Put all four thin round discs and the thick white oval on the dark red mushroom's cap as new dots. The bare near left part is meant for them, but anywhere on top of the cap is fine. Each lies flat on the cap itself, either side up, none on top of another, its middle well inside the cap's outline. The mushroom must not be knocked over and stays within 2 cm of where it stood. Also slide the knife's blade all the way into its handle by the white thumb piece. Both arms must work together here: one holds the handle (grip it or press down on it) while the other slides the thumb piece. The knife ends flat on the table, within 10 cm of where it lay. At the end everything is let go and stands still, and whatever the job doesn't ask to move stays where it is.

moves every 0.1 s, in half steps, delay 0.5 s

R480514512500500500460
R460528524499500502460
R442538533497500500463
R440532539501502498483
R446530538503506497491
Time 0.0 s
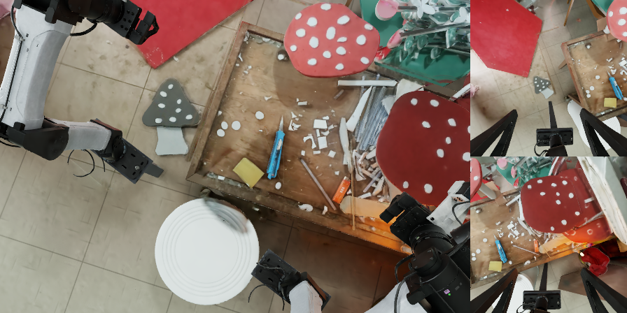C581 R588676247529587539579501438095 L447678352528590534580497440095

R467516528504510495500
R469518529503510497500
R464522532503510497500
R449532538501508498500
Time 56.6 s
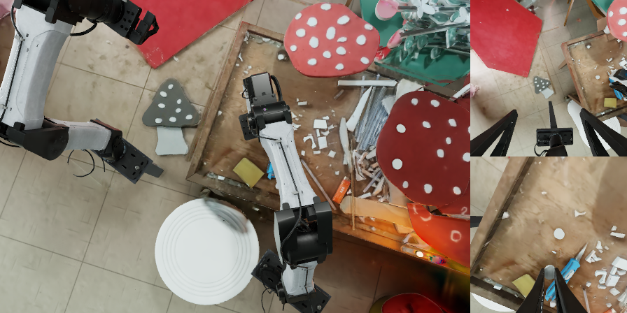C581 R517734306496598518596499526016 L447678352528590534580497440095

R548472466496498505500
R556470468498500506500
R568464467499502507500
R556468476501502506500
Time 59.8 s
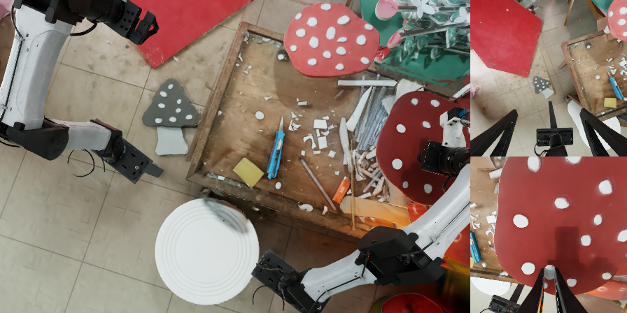C581 R613713280496598519597509476016 L447678352528590534580497440095

R493522502501496508516
R493522502501498508500
R476502504502494504500
R461480504502490501500
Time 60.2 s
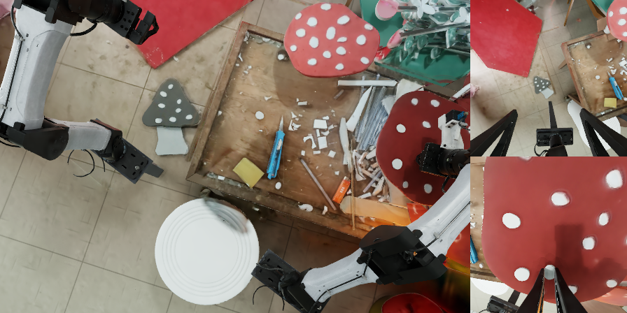C581 R614717280494598518597510477024 L447678352528590534580497440095

R434468508503484493500
R416450515508480483500
R401448518510476478500
R434456518509482479500
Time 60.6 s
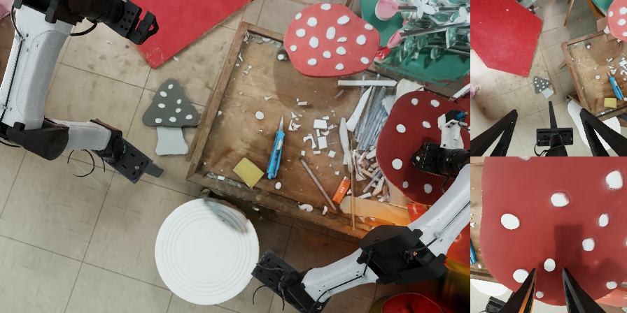C581 R614717280494598519597510477040 L447678352528590534580497440095

R445474517508486481500
R445492517505488481500
R427500513502488481500
R437490518504490483500
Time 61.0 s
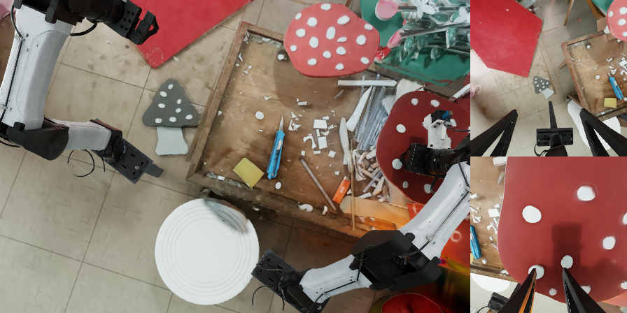C581 R602714280495598519599508486040 L447678352528590534580497440095

R440484523508492481500
R441488522507494482500
R428498519504494483500
R439496518504496485500
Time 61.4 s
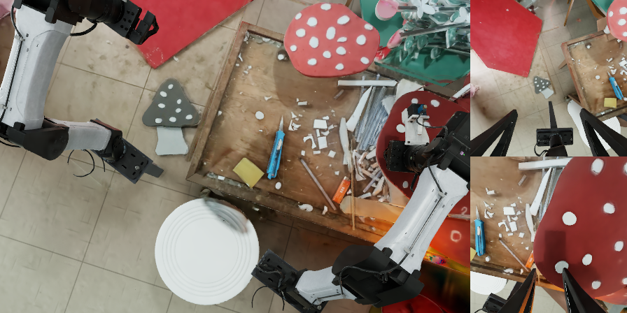C581 R593712282500598520600501493040 L447678352528590534580497440095

R441498519506498487500
R441498519506500487500
R430502520506500487500
R439500518506500489500
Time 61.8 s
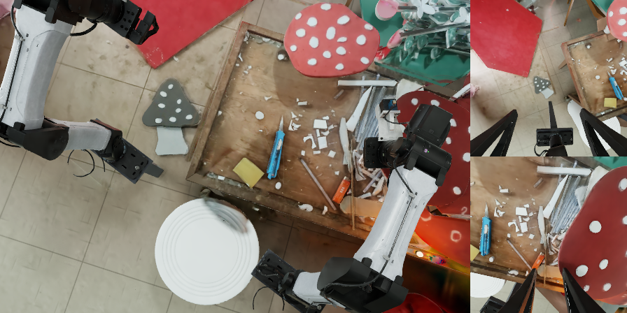C581 R581711285506597522600494501040 L447678352528590534580497440095

R442502520505502491500
R444504522505506491500
R431510524505504491500
R440512521502504494500
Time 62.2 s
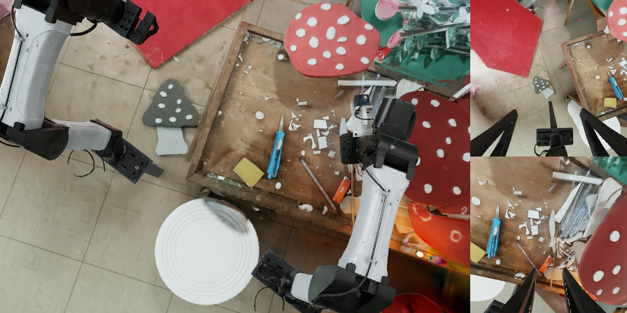C581 R570712288510597523599489506040 L447678352528590534580497440095

R441518522501506496500
R446524526501508496500
R435534533500508497500
R445532530500506497500
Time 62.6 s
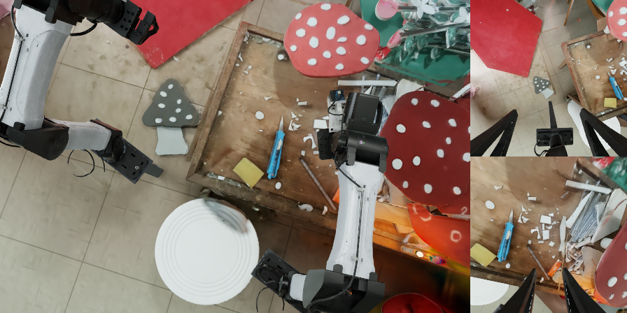C581 R557713292512596524598485509040 L447678352528590534580497440095

R444532534500508497500
R447530540501512498500
R435532548503512500500
R445526540503510500500
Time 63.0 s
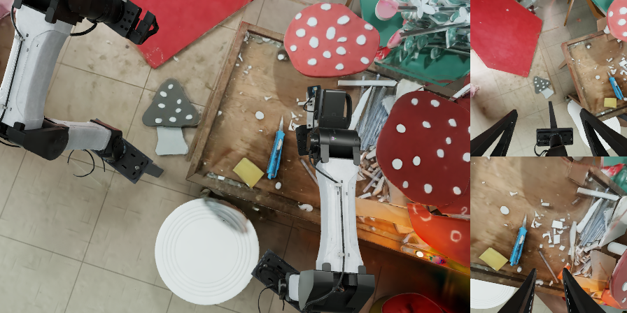C581 R547714294513596525598484510040 L447678352528590534580497440095

R449532541502512501500
R452536544500514503500
R443546552499516504500
R453542539499512504500
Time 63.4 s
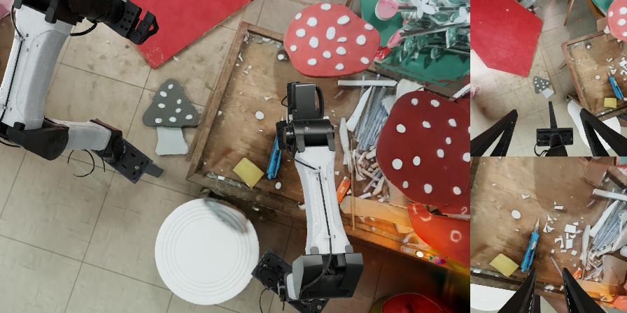C581 R537720298513597522598485509040 L447678352528590534580497440095

R456550539499514507500
R460552543498516512500
R459556551497518513500
R458556546497514513500
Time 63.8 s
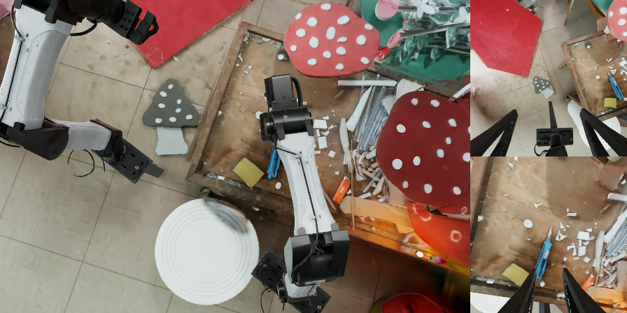C581 R527726304511597521599488504040 L447678352528590534580497440095

R466552532497510510500
R474544523498508509500
R481538523501508506500
R485534521501506506500
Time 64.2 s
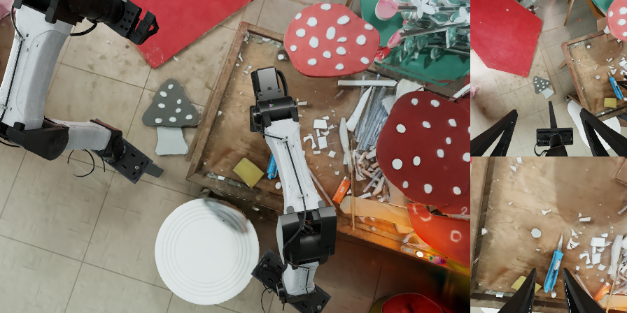C581 R522733310509598518600491498040 L447678352528590534580497440095

R486532520502504504500
R488530518
R491528518500504503500
R490530515
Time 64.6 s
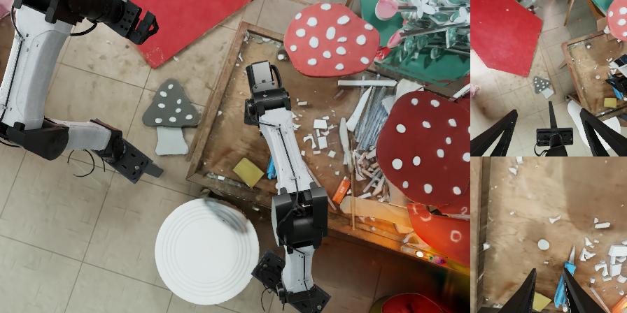C581 R519739313506599516600495494040 L447678352528590534580497440095

R490530515
R493526512499502502500
R494520511
R494514511
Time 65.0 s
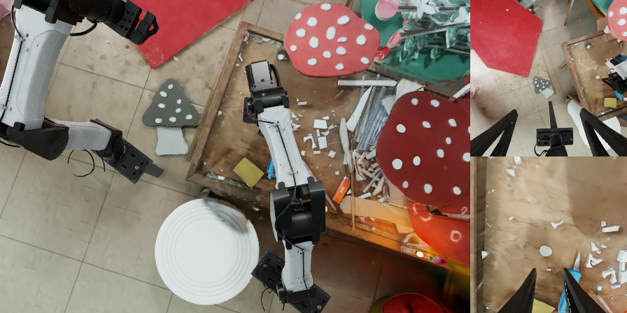C581 R518742315505599516600496492040 L447678352528590534580497440095

R494512508
R495514506
R496514505
R496514505
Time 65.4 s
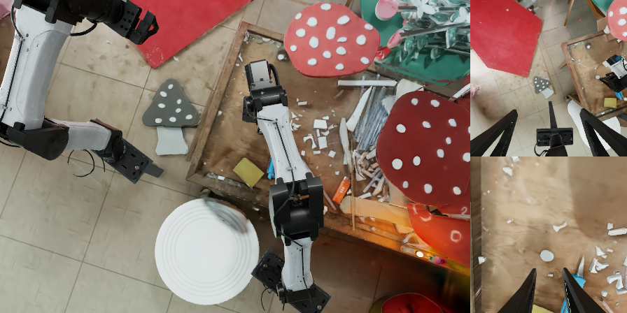C581 R518745316504599515600497491040 L447678352528590534580497440095

R496508505
R496502502
hold
hold
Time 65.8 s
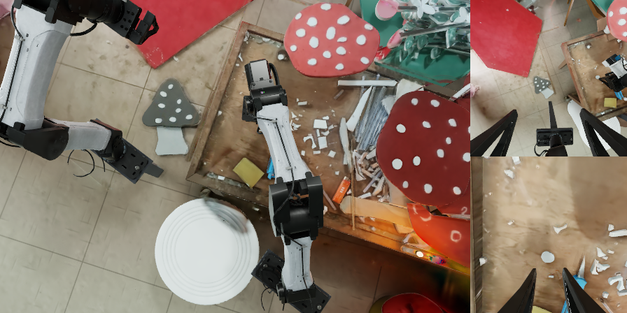C581 R518745317504599516600497490040 L447678352528590534580497440095

hold
hold
R497510500
R497522500500500503500
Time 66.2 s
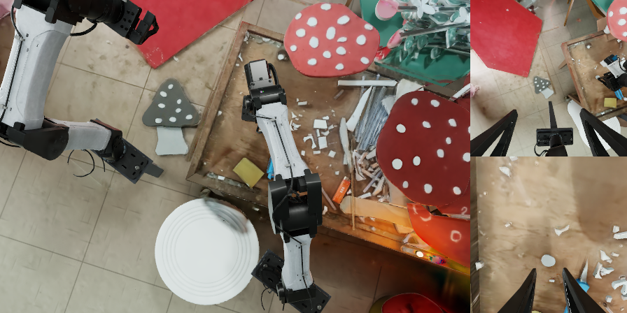C581 R517747317504599515599497490040 L447678352528590534580497440095

R500530500
R501538496
R503540493
R505538491
R504534488
R506530487
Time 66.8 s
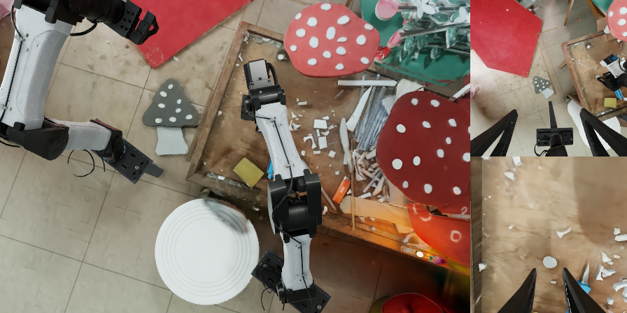C581 R517747318503598517600498490040 L447678352528590534580497440095

R506528487
R506524487
R506522487
R504520488
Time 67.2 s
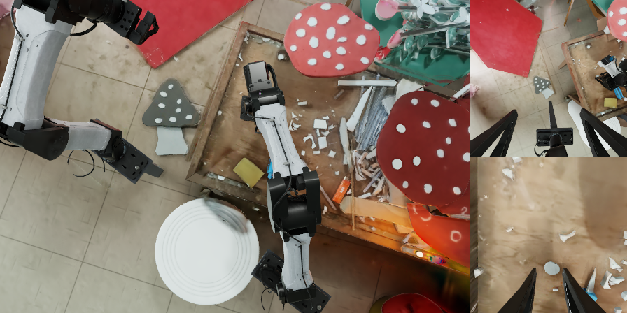C581 R516750319503598518600499490040 L447678352528590534580497440095

R504518488494502498494
R504516488494502498494
R504516488494500498489
R504516488496500499489
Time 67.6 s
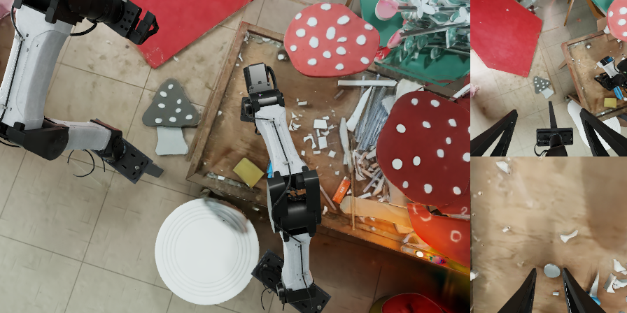C581 R516752318503598518600499490040 L447678352528590534580497440095

R504512488496500499489
R503508493496500499489
R505508491497500497489
R506508492497500497489
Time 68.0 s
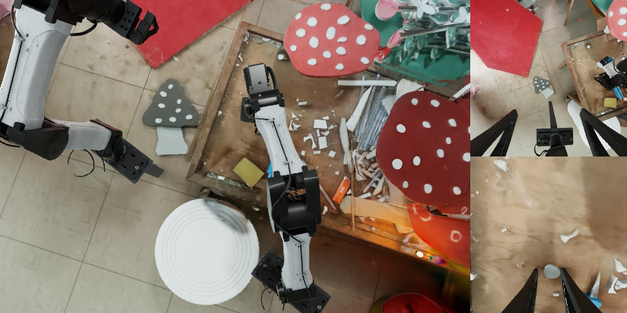C581 R516752318503598518599499490033 L447678352528590534580497440095

R506508492497500497494
R505508491497500497494
R506508492497500497494
R506508492497500497504
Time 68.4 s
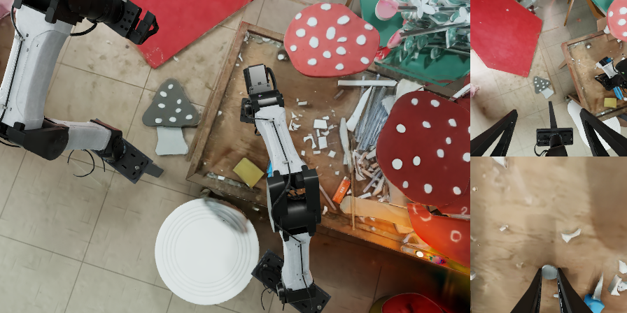C581 R516753318502599517599500490023 L447678352528590534580497440095

R505506494
R505506494
R505494494
R505480497
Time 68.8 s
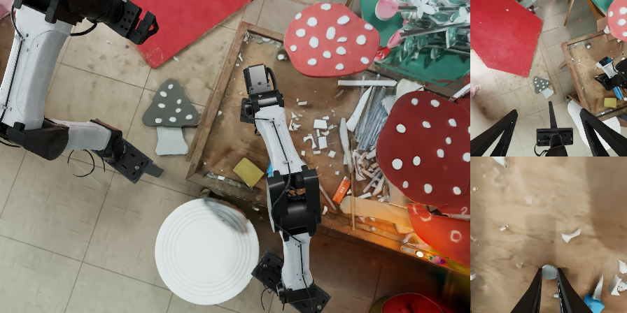C581 R516753318502599517599500490023 L447678352528590534580497440095

R505458497
R504434498
R502436507
R500442516507500501500
R501456514507500501500
R501460514507500501500
R501460518510500500500
R499458520510500500500
R499462520510500500500
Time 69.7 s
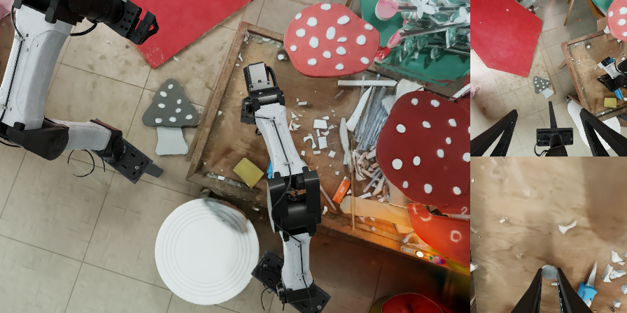C581 R517750316503599512599498490023 L447678352528590534580497440095

R500468516510500500500
R501478508507500501500
R502482504
R500484503
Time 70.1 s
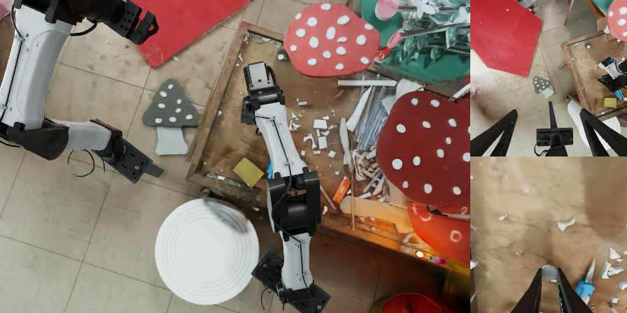C581 R517749315503599511599498490023 L447678352528590534580497440095

R500490503
hold
R500506500
R500508500
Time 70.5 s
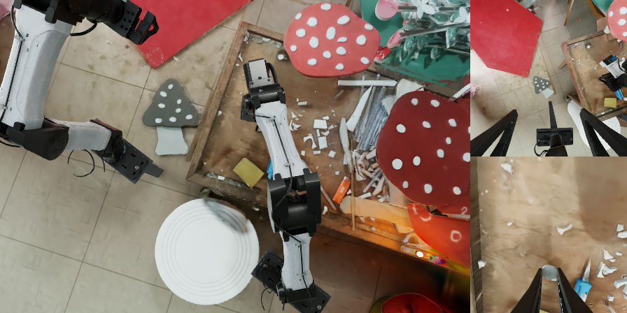C581 R517747317503599514599498490023 L447678352528590534580497440095

R500508500
R501508498
R500506497
R498504499
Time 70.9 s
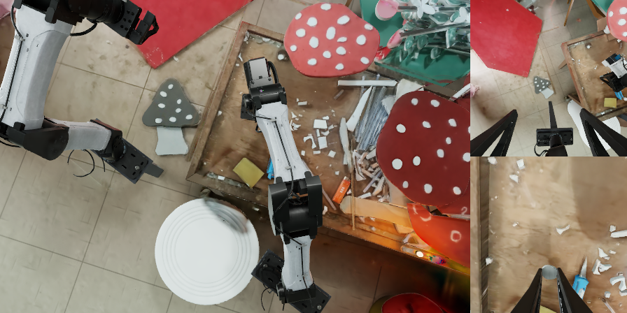C581 R516744318503599516599499490023 L447678352528590534580497440095

hold
hold
hold
R506478487503496497500
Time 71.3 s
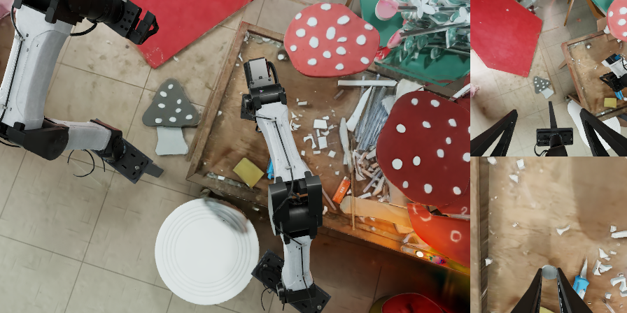C581 R516745318503599516599499490023 L447678352528590534580497440095

R510452472505492494500
R528420446510486490500
R545392431517482485500
R567386426520482485500
R584394431518482487500
R593426449513488490500
